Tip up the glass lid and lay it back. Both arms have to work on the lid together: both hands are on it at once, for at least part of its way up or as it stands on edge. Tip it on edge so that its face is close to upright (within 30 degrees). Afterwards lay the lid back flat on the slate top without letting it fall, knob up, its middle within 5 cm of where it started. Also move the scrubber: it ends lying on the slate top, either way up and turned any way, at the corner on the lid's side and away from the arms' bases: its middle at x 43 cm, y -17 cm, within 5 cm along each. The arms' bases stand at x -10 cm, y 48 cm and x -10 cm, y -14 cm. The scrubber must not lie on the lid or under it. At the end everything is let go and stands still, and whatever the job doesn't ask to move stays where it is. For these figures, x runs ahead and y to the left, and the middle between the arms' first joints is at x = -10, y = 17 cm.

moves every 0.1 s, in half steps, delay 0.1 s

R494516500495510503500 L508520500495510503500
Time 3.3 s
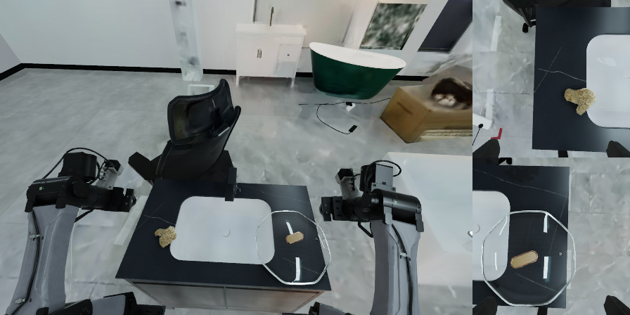C545 R580643335500588547600501499092 L405643343501588547600502493092

R489532501492522506500 L518540501490522506500
R483552502487536509500 L528566503485534509500
R480560505487546511500 L536574505484544513500
R482558508487554509500 L539576510486548513500
R485556509489558510500 L538576512486550513500
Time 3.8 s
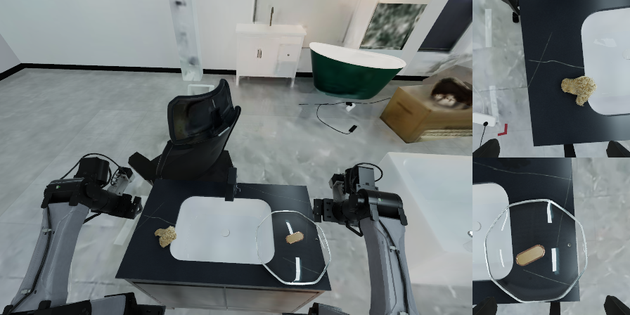C545 R575652334500592538599505486092 L409654342505593537598503479092

R487558509487560509500 L536578513486550515500
R487564509485562511500 L536582513486552515500
R485568511485562511500 L536582511486552515500
R485568509485560511500 L534582511486552515500
R483566508485560509500 L534582511486552515500
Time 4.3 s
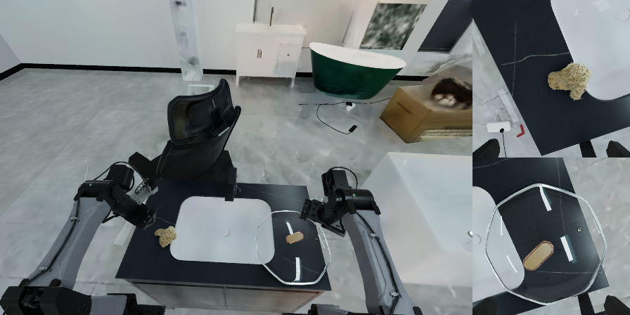C545 R571664335504596526589509456092 L417670343509597523586505450092

R483566508485560509500 L535582509484552515500
R480568505483560510500 L533584506484552515500
R481570503483560510500 L533584506483552516500
R481566503483556508500 L532582504484550515500
R479560501483550508500 L528572503484544513500
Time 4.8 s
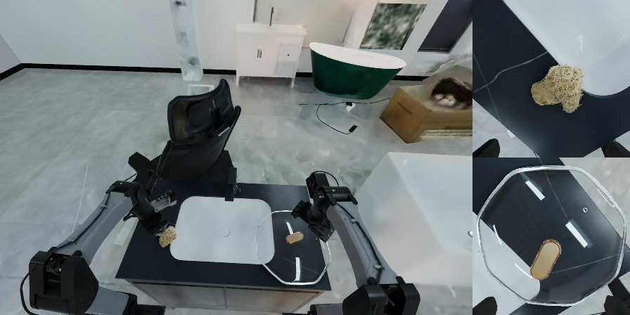C545 R567677336504599514569508428092 L425687344506599510566503425092

R482550499486542507500 L521560499487536511500
R482546498488538507500 L513544497489530510500
R481542495487534509500 L510534494492524508500
R481538493487530509500 L508528492492520508500
R482534491488524507500 L505526489490516508500
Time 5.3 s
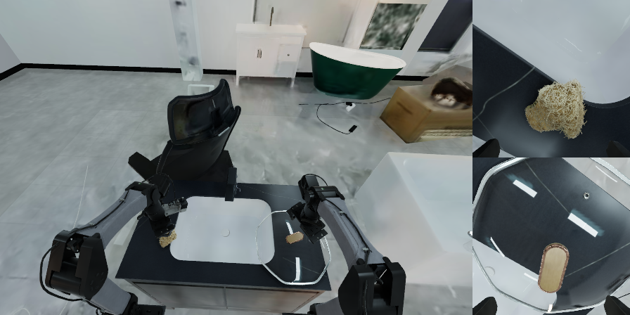C545 R564686338502600508550505414092 L429696346503600505551502414092

R484528490488520505500 L503524486490514506500
R484526490488516505500 L501518486490510506500
R486526490488516505500 L500514485493508504500
R486528488488516505500 L500510485493506504500
R485528486486516505500 L500510485493504504500
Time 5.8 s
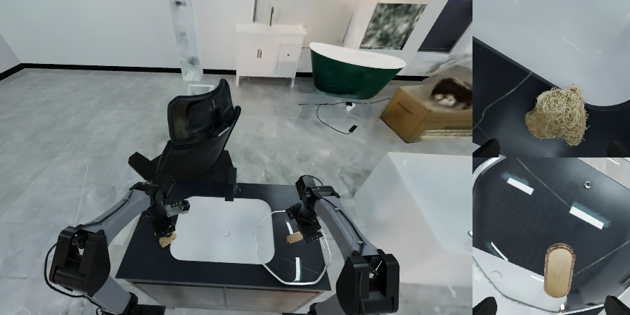C545 R562689339500600505540505409092 L430698347502600504547502412092

R487522484488510505500 L498510483491504504500
R489516485489506503500 L498510483491504504500
R491512485491504502500 L498510483491504504500
R494512484491504502500 L498508485493504502500
R494512484491502502500 L497504487493502502500
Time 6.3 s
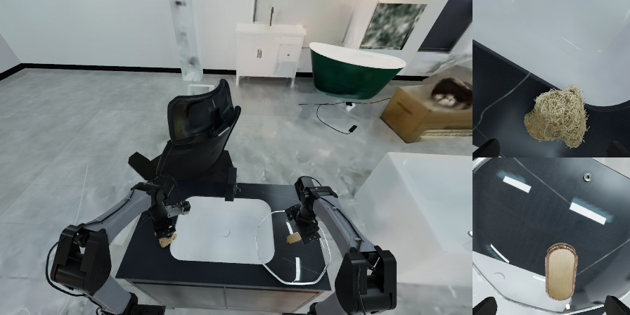C545 R562691339498600504536504407092 L430699346501600502545502411092

R494512484489502501500 L497500489
R495508486492502500500 L498498491
R497506487492502500500 L500498494
R499502487
R501500488
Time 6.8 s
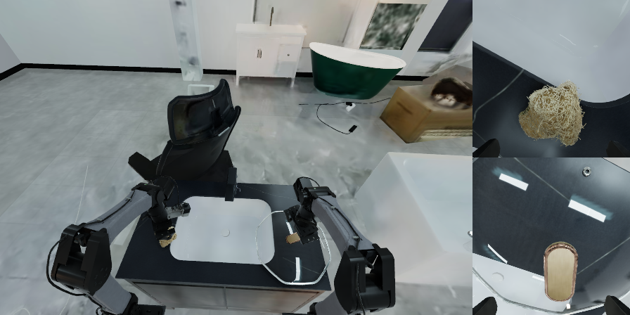C545 R561692338498600502535502406092 L430700345500600500545500411092

R501500490
R500500494 L501498502
L501498504
L501498504
L501498504
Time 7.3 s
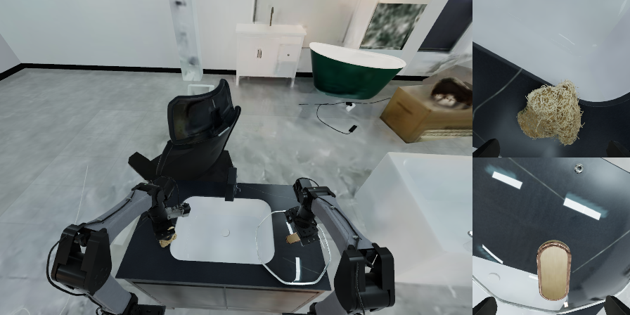C545 R561693337498600499534500406092 L430700344500600499545499411092

L501498504
L501498504
R500508502 L501510504
R500520502 L499522504502502499500
R500530500 L499534504
R499538504 L499546504504504499500
R499538510506498500500 L499550506504504499500
R499538514508498500500 L500552508504506499500
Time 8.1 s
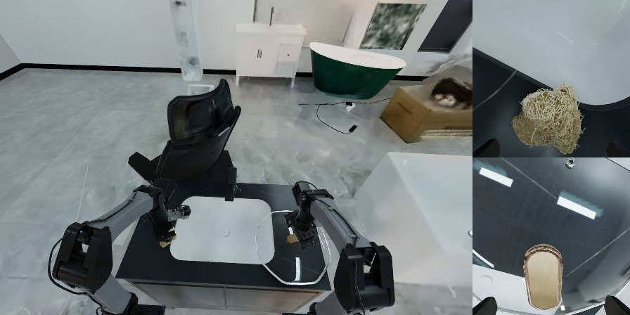C545 R561697334498600496535497406092 L429704343500600498544498410092

R498536516510498501500 L499550512507506498500
R498536518510498501500 L499550512507506498500
R499534518510498501500 L499546510507506498500
R499532518508498500500 L499542512507504498500
R499522518508498500500 L499528512507504498500
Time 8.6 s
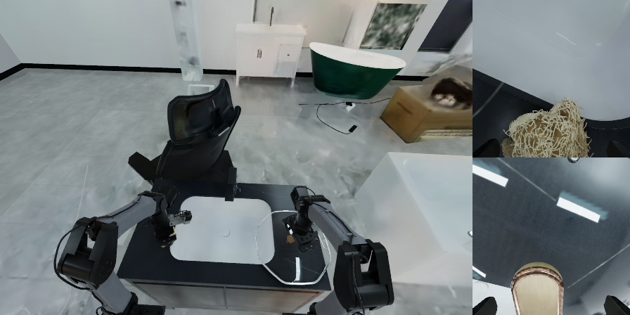C545 R561703334498600496535497406092 L429712343500600497541497409092

R499512518508498500500 L499518512506502500500
R500506516508498500500 L498512510506502500500
R499506514508498500500 L498510508
R499506512506498500460 L499510506504500499460
R499504510506498500460 L497510503504500499460
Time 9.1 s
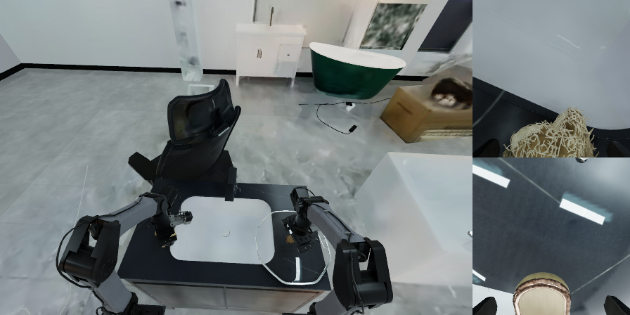C545 R560705335498600497535498406083 L429714344500600499540499408083

R501502511506500501460 L498510501502500499460
R502502507504500501460 L498506501502500499460
R501500504502500500460 L498502501500500500460
R502500500502500500467 L500500502500500500460
R501500502502500500467 L500500500
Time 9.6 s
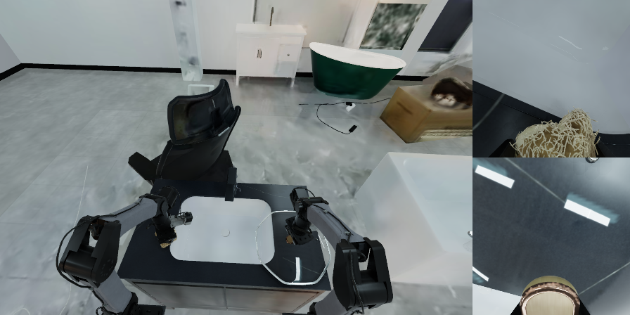C545 R560705336498600499535500406034 L429715344500600500540500408066

R502500500502500500467
R502488500 L500488500
R502474500 L498476500
R502462500 L499456498
R500450500 L499438496
R500450500 L499434496
R500452500 L499434498
R501454502 L499440498
